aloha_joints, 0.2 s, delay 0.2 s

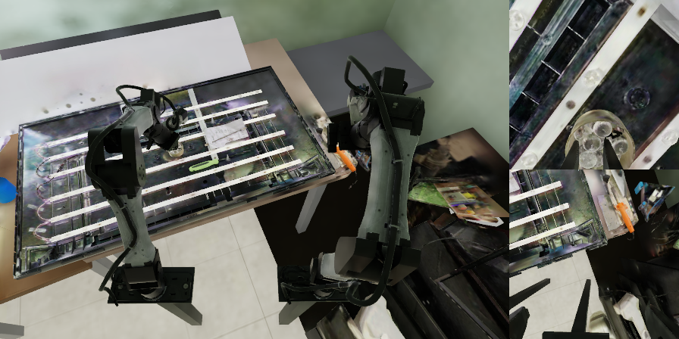R joints -12 78 99 -86 -5 -12, 273 -274 296, 43 0 -90, 2 -100 1, 92. L joints 5 122 91 -45 12 37, 463 233 32, 26 -18 -95, -56 -83 0, 18. Camera -171 -22 881, 53 -3 -85, -1 -100 2
[0.079, 2.131, 1.589, -0.783, 0.206, 0.649, 0.20, -0.216, 1.367, 1.724, -1.497, -0.082, -0.213, 1.00]

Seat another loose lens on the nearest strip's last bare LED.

[0.079, 2.131, 1.589, -0.783, 0.206, 0.646, 0.11, -0.216, 1.367, 1.724, -1.497, -0.082, -0.213, 1.00]
